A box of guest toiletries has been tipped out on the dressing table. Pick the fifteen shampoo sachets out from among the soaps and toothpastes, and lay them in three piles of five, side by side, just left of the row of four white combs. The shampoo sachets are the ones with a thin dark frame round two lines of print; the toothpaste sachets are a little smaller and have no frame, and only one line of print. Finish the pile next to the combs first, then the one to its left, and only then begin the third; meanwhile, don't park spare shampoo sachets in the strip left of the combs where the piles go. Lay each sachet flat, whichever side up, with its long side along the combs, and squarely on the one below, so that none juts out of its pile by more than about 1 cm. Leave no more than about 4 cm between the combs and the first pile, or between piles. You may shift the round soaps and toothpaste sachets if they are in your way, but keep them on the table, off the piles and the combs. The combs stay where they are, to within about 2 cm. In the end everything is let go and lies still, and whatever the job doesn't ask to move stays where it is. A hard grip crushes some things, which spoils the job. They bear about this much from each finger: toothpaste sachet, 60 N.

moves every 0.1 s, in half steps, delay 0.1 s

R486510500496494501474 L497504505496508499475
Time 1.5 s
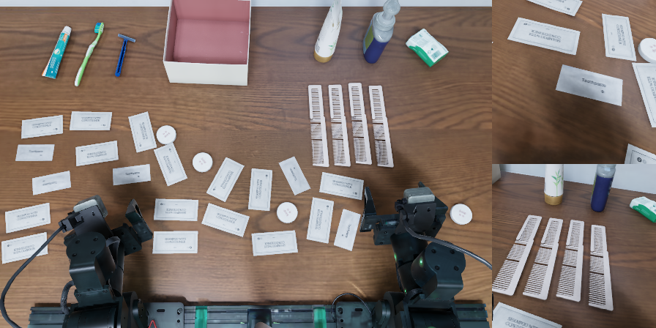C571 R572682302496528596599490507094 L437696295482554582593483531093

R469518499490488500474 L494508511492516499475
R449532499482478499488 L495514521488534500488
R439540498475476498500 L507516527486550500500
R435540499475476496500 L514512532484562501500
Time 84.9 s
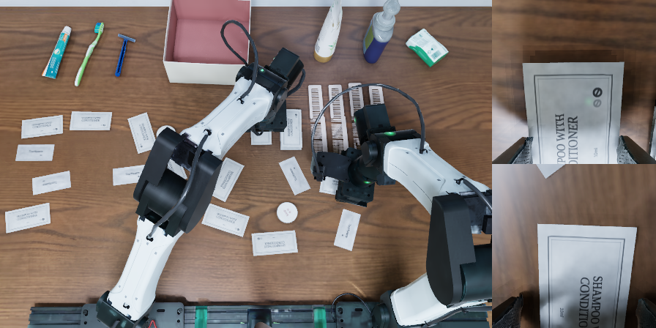C571 R557719312484599501520502598063 L512717348500598518600499501046

L490514490
L492510491
L495506497
hold
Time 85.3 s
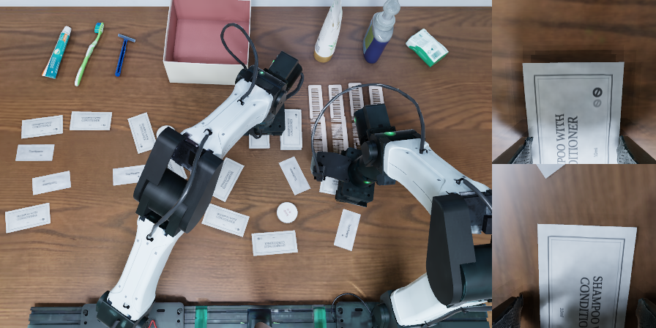C571 R557719312484599501520502598063 L511719347499599516600501500046

hold
hold
hold
hold
R500502498498500500477 L498498500500498500516
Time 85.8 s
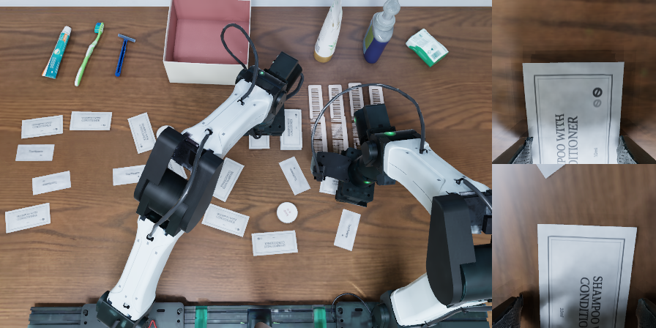C571 R557719312484599501520502598063 L511719347499599516600501500046

R500502498498500500477 L498498500500500500516
R499502496498500500489 L498498502500500500510
R501502496498500500494
R501502496498500500495
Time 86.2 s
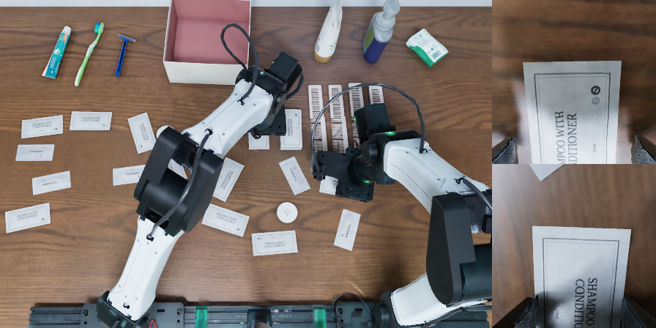C571 R557719313483599502520502598046 L511719347499599516600501500061

R501502496498500498495
R499476508510500500505 L506458509509500494500
R497450521521500503500 L511416516518500489500
R498436514516502501500 L508406513515498491500
R499424508513504502500 L503400508511496492500
R496422511506520501500 L490408504509486494500
R490416526508536501500 L480416499507476495500
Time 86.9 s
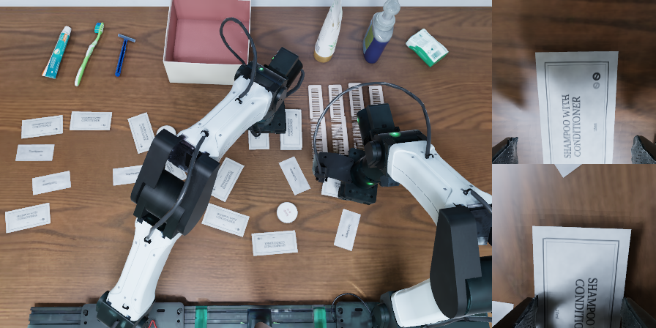C571 R557714310483599499522504598046 L510713346498599515600502501061

R477418543510548500500 L460430491507468495500
R464424551510554498500 L443440489509462494500
R451438559510556498500 L424456481507460495500
R446454562508560497500 L418468482508458497500
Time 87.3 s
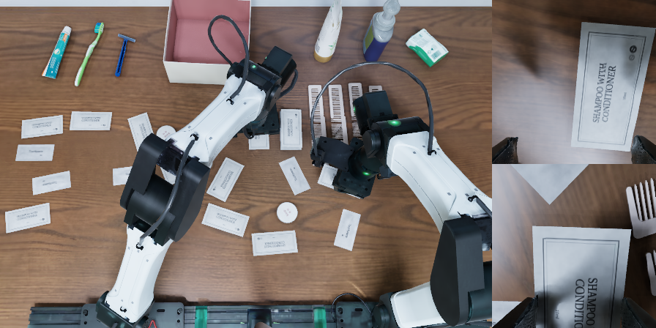C571 R552706314483599503542505591046 L502709341494599513599504515061

R444470562506562497500 L417472478508460497500
R444478562505564495500 L421468477510460496500
R444476564507564495500 L421464477511460494500
R444474564508564497500 L421464479511460494500
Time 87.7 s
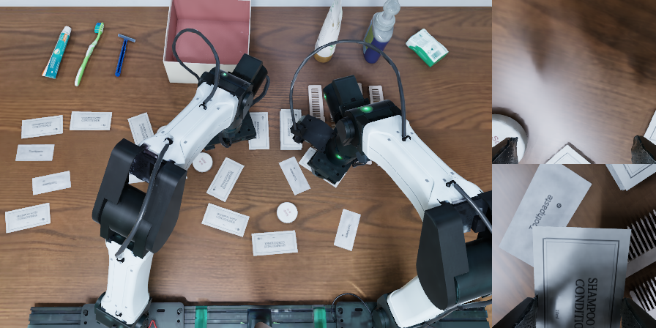C571 R542705322486599504564506576046 L489710336491599511595505532061

R444472566510564496500 L419466477511460496500
R442472567510564496500 L419470477510462496500
R442472567510564496500 L421472475510462496500
R442474567511564496500 L421474477511462496500
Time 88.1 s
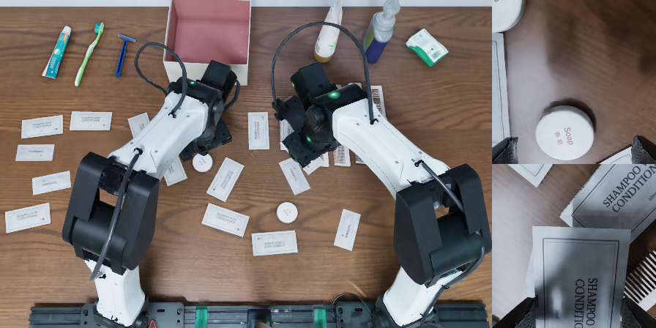C571 R531706330489599507583505556046 L475709331489599509587505549061

R442474567511562496500 L421474477511462496500
R440474567511562496500 L421474475510462498500
R440476567514562498500 L421476475510462498500
R440480567514562498500 L421478475510462498500
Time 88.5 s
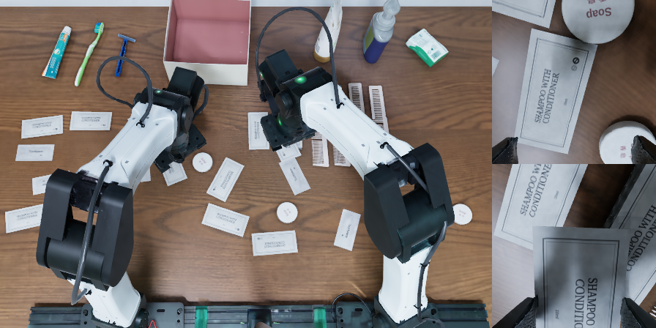C571 R521707338494599508595503532046 L462708326487599507577505563061

R447484560514558498500 L420478473512462498500
R455488554514554498500 L420480473512462498500
R469488544514544498500 L422480473510464500500
R478486536514534498500 L422482473510464500500
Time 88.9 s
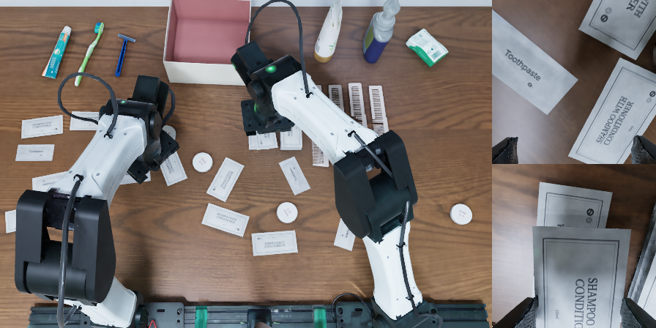C571 R513710344498600510600502508046 L449707321486599506564505577061

R489478528514522498500 L422482473510464500500
R494472523514514498500 L420482471510464500500
R495470519514508498500 L420482471510464500500
R495468519514506498500 L422484471508466501500
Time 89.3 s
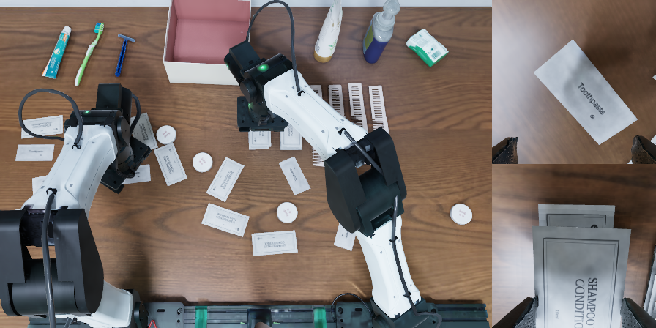C571 R512711345499599510600501500046 L436707315485599503549505587061

R495470517512504498500 L422484471508466501500
R495470517512504498500 L422486471508466501500
R496490515510502500500 L422486469509466503500
R500514510508502499500 L424486468509468503500
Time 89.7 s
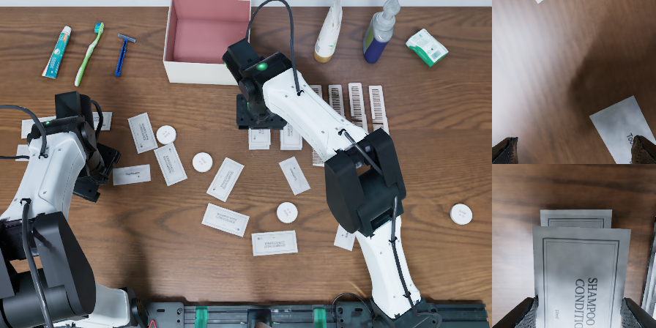C571 R512710346500599513600500499046 L423707310484599500532505595061

R501530504 L424486470509468503500
R507542493 L424486470509468503500
R507540491 L424486470509470503500
R507538491 L422486473509470503500
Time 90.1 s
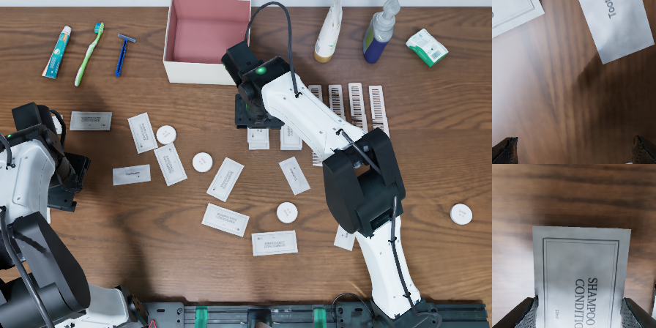C571 R511713348499599516600501498046 L410707304485599497513505599061

R507532491 L421486475507472505500
R508526488 L419488479507472505500
R506520489 L442488496507482505500
R507516491 L444492495507482505500
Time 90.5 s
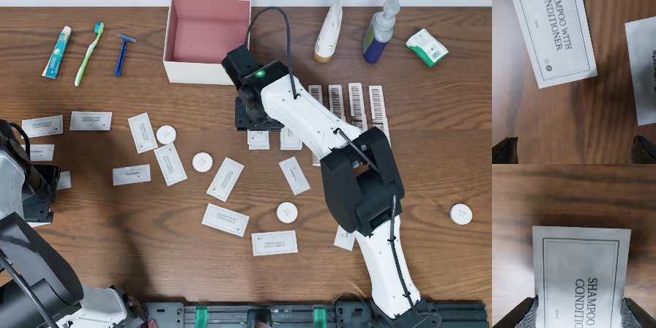C571 R511715348500599516600501498046 L400707299485599495499504600061

R505516491 L445494497507484505500
R505516491 L440494494507482505500
R505512493 L457492499507488505500
R503506495 L464494502507490505500
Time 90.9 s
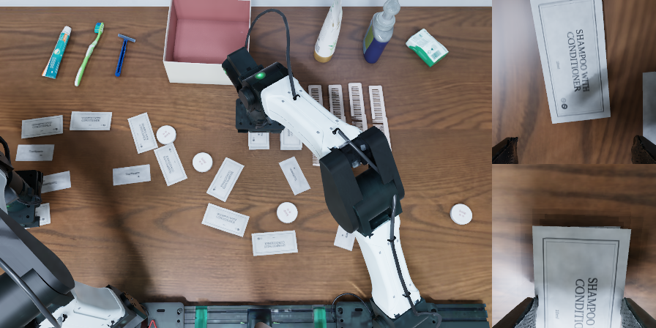C571 R512716347500599515600500498046 L393708296485599494488505599061

R502504498 L466494504507490505500
L464496502507490505500
L468496503507490505500
L468494505507490505500
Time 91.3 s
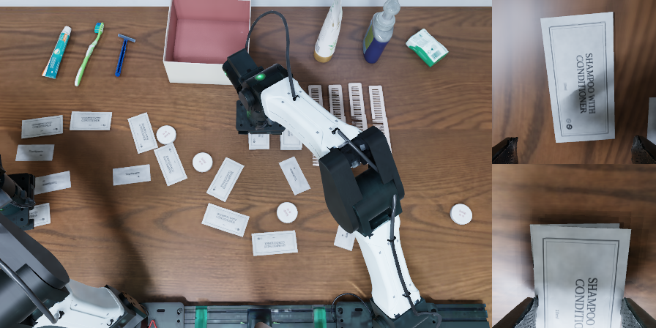C571 R512717347501599515600500498046 L390709295485599493485504599061

L471496507507490505500
L473498507507490505500
L475498506507490505500
L479494506505492505500
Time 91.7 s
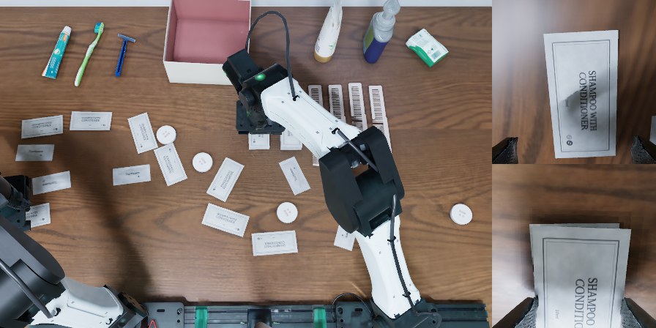C571 R512717347501599515600500498046 L387711294486599493482504598061

L483492507505492505500
L483488509507494505500
L483488509507494505500
L483488509507494505500
L483488509507494505500
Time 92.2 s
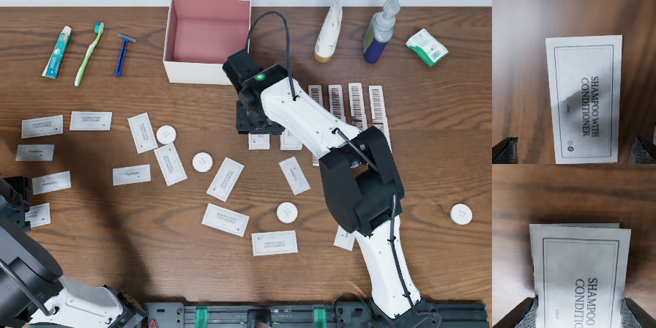C571 R512717347501599515600500498046 L387711294486599493481504598061

L487490508505494505500
L493492505505496503500
L496494503
L498496502
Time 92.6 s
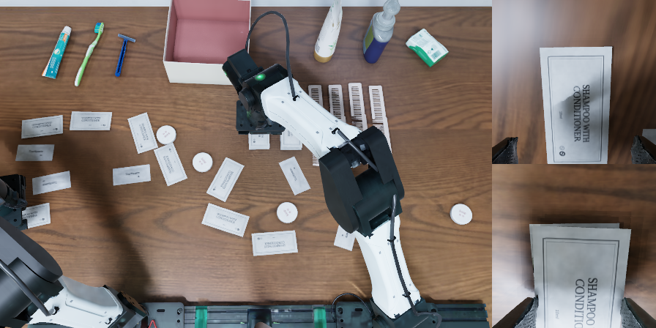C571 R512717347501599515600500498046 L385711295484599494479502598061

L498496502
L500496502
L500496502
L500496502
L500496502
L500496502
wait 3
R495458507509500507516
R490416514516500511516
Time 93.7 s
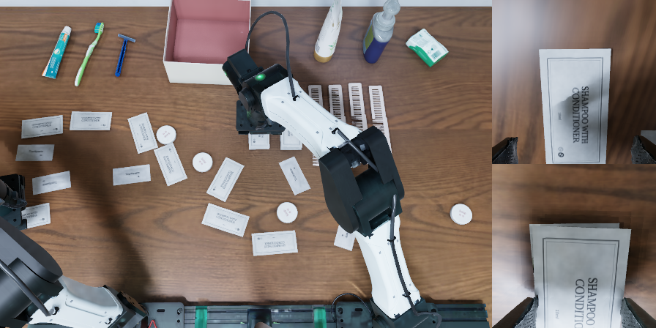C571 R512717347501599515600500498052 L385710295484599495479502598061

R494408511514500510510
R495400509512502508500
R486416492505510505500
R476430480503520504500
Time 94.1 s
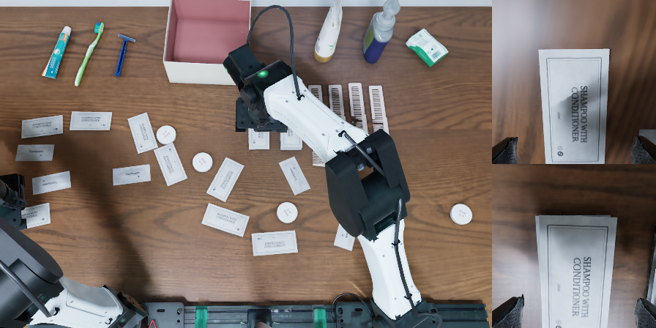C571 R513711346500599515600500498061 L385710295484599495479501598061

R459444464505526503500
R452456455507530505500
R453464449507532505500
R460468444507536503500
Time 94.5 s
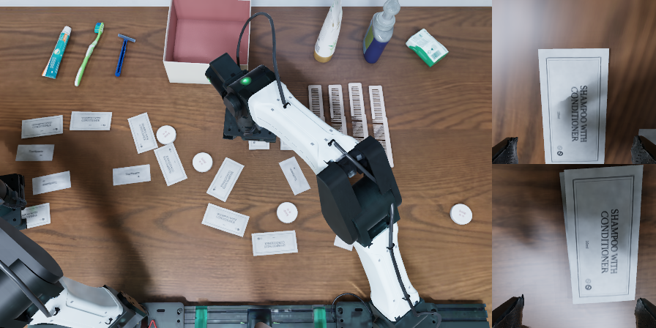C571 R505709337503599513599498488061 L385710295484599495479501598061

R466468441507538503500
R466466441507538503500
R479462463507530505500
R480464469507528507500
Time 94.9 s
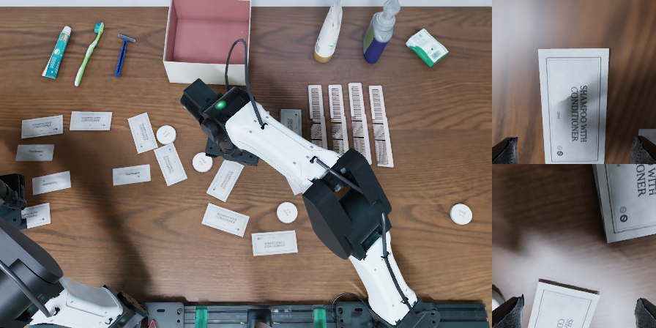C571 R498710326507599512597497474061 L385710295484599495479501598061

R483466470507526505500
R485468470507524505500
R486468476507518505500
R489470482507516505500
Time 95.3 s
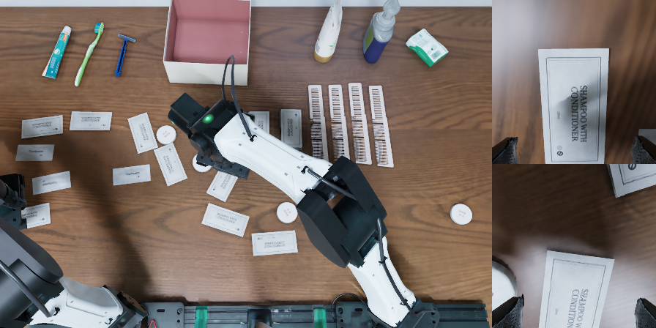C571 R495711321508599512594497465061 L385710295484599495479501598061

R492470487507516505500
R492472487507514503500
R492472487507512503500
R492474491507510505500
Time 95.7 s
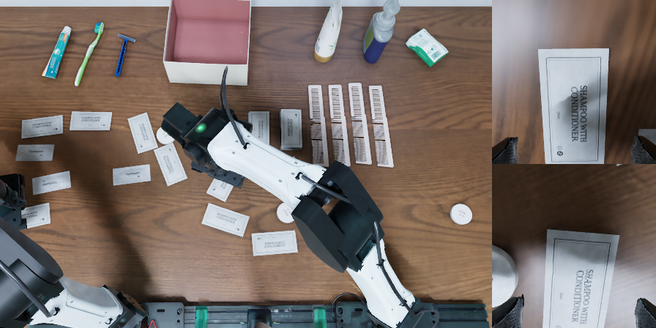C571 R493711318509599512591497460061 L385710295484599495479501598061

R497478492507510503500
R499482492505510503500
R495480497507510505500
R496478499505508505500
